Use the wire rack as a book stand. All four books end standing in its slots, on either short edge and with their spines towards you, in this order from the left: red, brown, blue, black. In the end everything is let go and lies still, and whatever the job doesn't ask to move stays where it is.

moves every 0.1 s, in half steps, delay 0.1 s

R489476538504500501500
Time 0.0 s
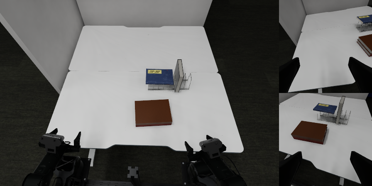C557 R558682307479554581597498526100 L413675314505543590599512489100

R475450574509500505500
R469440592511500507494
R471438592515502508494
R475442588515502508500
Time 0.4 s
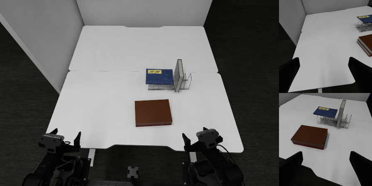C557 R554677318478552582597499526095 L413675314505543590599512489100

R483456560511502505500
R485460562511500505500
R484464570511502505500
R482462585513502504500
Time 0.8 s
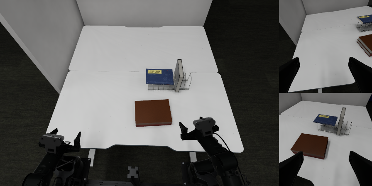C557 R552672329478549584597501525094 L413675314505543590599512489100

R488466564513502504500
R488470566513504504493
R489474574511504507493
R487474588513504506500
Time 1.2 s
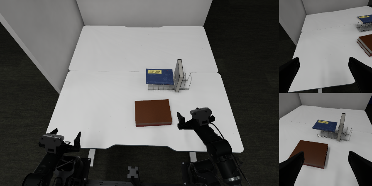C557 R550670339478546586597503524088 L413675314505543590599512489100

R490474566512502503500
R494480569512504503500
R495486577513506504500
R497488591513508504500
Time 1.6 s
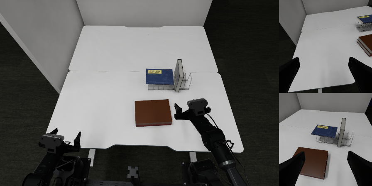C557 R548669351478543588597503523088 L413675314505543590599512489100

R498486569513506504500
R502490568513508504493
R503500576512508503493
R505500588514510502500
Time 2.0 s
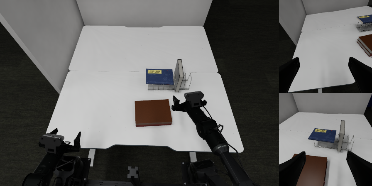C557 R547671362480539590598505519082 L413675314505543590599512489100

R504496566512506501500
R506506566510508501500
R509508573514510502500
R514516585514512502500
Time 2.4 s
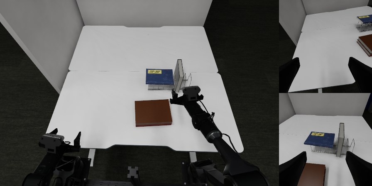C557 R547675373483537591599506516081 L413675314505543590599512489100

R514508563512510501500
R515512559514508500492
R518520564514510500492
R521532574514512500500
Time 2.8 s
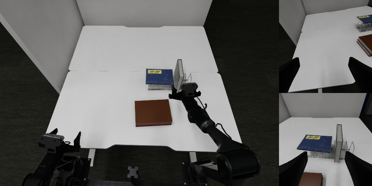C557 R549681383488534593599505511074 L413675314505543590599512489100

R515518555512508501500
R518522550514510500500
R523530554514512498500
R527542559516514498500
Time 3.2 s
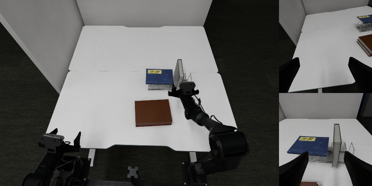C557 R551688391492530595600504507074 L413675314505543590599512489100

R523528543512510499500
R523524536512510499494
R522522532512508499494
R522524532512508497500
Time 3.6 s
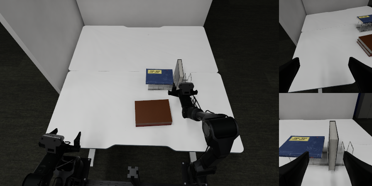C557 R554696397497527596600503502068 L413675314505543590599512489100

R522520528512508497500
R519512524510508499500
R517506520510506499500
R514504516508506499500
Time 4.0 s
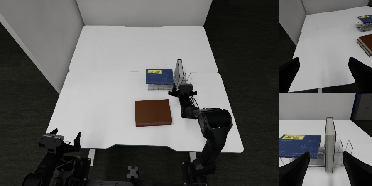C557 R556701400500525597600502499068 L413675314505543590599512489100

R514504514508504499500
R514504514508504499500
R514504514508504499500
R512502513508504499500
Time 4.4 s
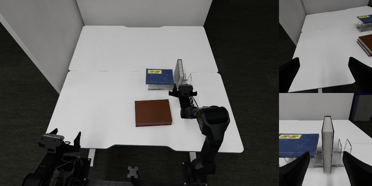C557 R558704401502524597600501498068 L413675314505543590599512489100

R509498511508504499500
R507492509506504499500
R507490507506502499500
R505490507
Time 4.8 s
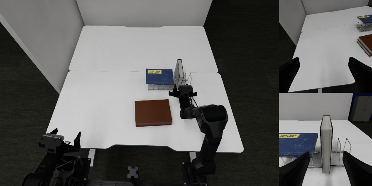C557 R558705401503523597600501497068 L413675314505543590599512489100

R503490508
R503490506
R503492506
R502494504
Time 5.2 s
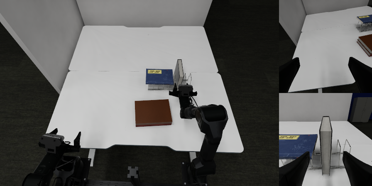C557 R559704402503521598600501496068 L413675314505543590599512489100

R502498502
hold
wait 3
R499502528500500500495
R501506556502502500495
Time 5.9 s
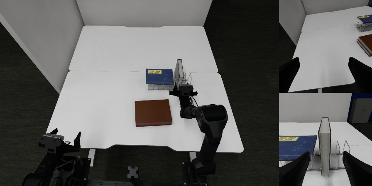C557 R559704403504520598600501496066 L413675314505543590599512489100

R501508574502502498495
R499514575
R501516558
R503514540
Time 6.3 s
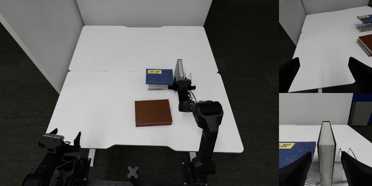C557 R559704416504517598600500496061 L413675314505543590599512489100

R504512520496502500460
R503510508496502500460
R502508502496502500460
R502506500496502500474
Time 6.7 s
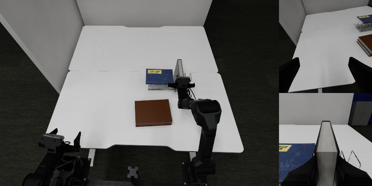C557 R559705418504517598600500496027 L413675314505543590599512489100

R502506500496500500474
R500506500496500500474
R500476502
R502446504
R500436504
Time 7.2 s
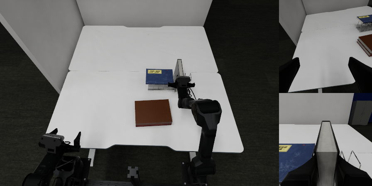C557 R559704419504521598600499496027 L413675314505543590599512489100

R500412504
R500392504508500501490
R502396502510500501490
R501396488510502501490 L500490520503496490500
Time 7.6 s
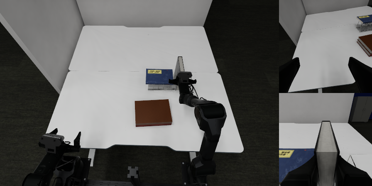C557 R559694419504523597600500496027 L413675314505543590599512489100

R501398472510502501490 L501480540507492479500
R498404466508500501490 L502476550509490475500
R488410453509498507490 L508470564510490469500
R477418444510496513490 L511468573511490462500
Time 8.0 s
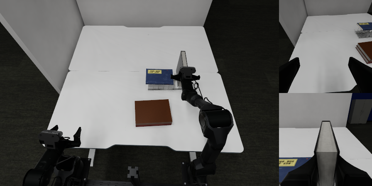C557 R560681415505521598600501494027 L413672321505539592600501494100

R478440456509496511490 L509474555510494470500
R467454464513492523490 L515476557510496469495
R457462465514490535490 L522476564510498465495
R445462460515486542490 L535474572511500456500
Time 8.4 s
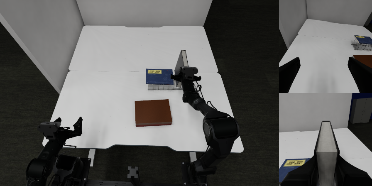C557 R556677408501521598599512497027 L415668330509533594598482497096

R437456461518484546490 L541474574512502454500
R437452459520482546490 L551478568512506454500
R436452457518480548490 L556482564510508452500
R436454455516478546490 L563486555506512453500
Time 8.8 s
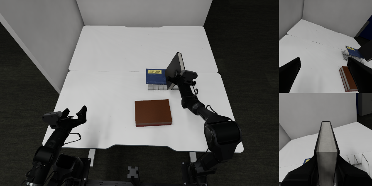C557 R547675402490516598593536504027 L422665341517524595592460494096

R436456455514478547490 L566488546504514451495
R434458452510476547490 L569492538502518451494
R433460450508476547490 L571496534500518452500
R435462448506474548490 L572500525496520454500
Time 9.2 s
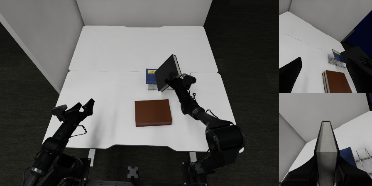C557 R538673395477512597580559512027 L433664348531517593577438486090

R435464446504472548490 L571502519494520454500
R437466443502472546490 L570504514492522455500
R436468439502472546490 L571506507491524457500
R438470437497470545490 L573508501491528459500
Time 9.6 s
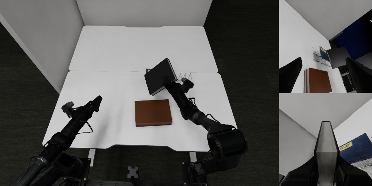C557 R530673388464509593562577517027 L444665351544512589558420482090

R438470437495470545490 L574508495489530461500
R438472435493470543490 L573510487487530461495
R439474431491468543490 L570510483483528462495
R443476428489468544490 L566512480481528464500
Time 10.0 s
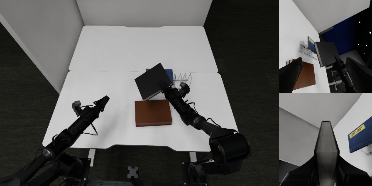C557 R521672379451507587541590516027 L455667350559507580536409481086

R443478428487468542490 L564512478481528464500
R445478428487470540490 L559512475480528466500
R452480433488472536490 L553512471482526472500
R461478444492476529490 L541508477485520478500
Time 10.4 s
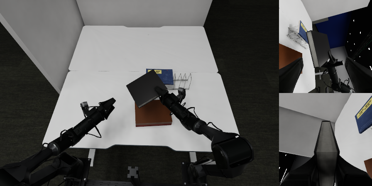C557 R514673369439505579521597510027 L464669347571504571517402489086

R468478450493478525490 L534508480488516483500
R472478455495482521490 L526506483488514485500
R473478459495482521490 L522506483490512487500
R475480463496484519490 L520506485491512489500
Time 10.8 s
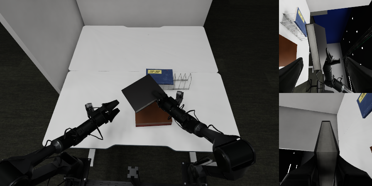C557 R511673364433505574511599504027 L468670344576502565507400495086

R480480466498486516490 L518506486493510491500
R482478470502488514490 L515506490495508493500
R482478472501488512490 L515506490495508495500
R482478470500488514490 L513504490495508493500
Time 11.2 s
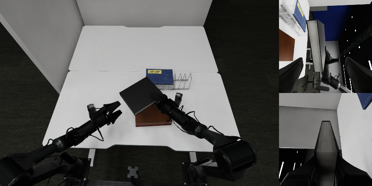C557 R509674362430504572506600500027 L470671343578501562503400498086

R482478470500488514490 L515504488493508493500
R485480474501490512490 L511504491495506495500
R487478479503492510490 L509504493
R490478483505492507490 L505504495
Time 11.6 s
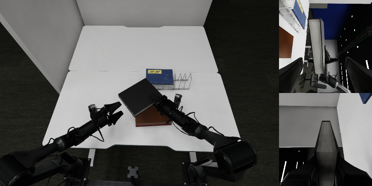C557 R508674360429504570504600498027 L472671342580501560501400500086

R490478483505494507490 L503504496
R490478485507494507490 L504502498
R490478485507494507490 L504502498
R493482489505496505490
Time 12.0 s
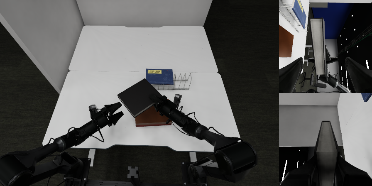C557 R508672359428502569502600499027 L472671341580501560501400501086

R495488493
R498494496
hold
hold
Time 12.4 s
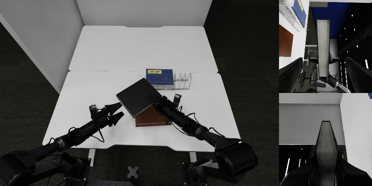C557 R507671358427500568501600500027 L472671341580501560500400501086

hold
R491502491 L511502511502500500494
R480504482500502502490 L525504523502500500494
R475504481 L532500528502498500494
R480506484 L532490530
